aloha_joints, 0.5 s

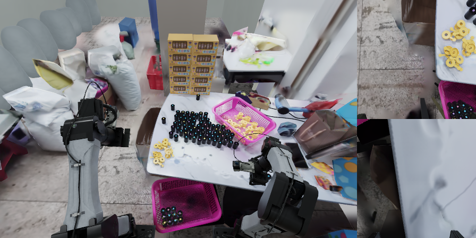R joints -24 88 61 -63 -5 -103, 235 -320 84, 2 8 -100, 98 -20 0, 63. L joints 14 76 99 -83 7 12, 276 276 318, 50 1 -87, 0 -100 0, 92. Camera -96 19 846, 68 2 -74, 3 -100 0
[0.243, 1.332, 1.725, -1.452, 0.117, 0.210, 1.00, -0.425, 1.544, 1.057, -1.107, -0.081, -1.791, 0.69]

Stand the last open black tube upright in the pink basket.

[0.243, 1.332, 1.725, -1.452, 0.117, 0.210, 1.00, -0.619, 1.717, 1.235, -1.107, -0.044, -1.827, 0.69]
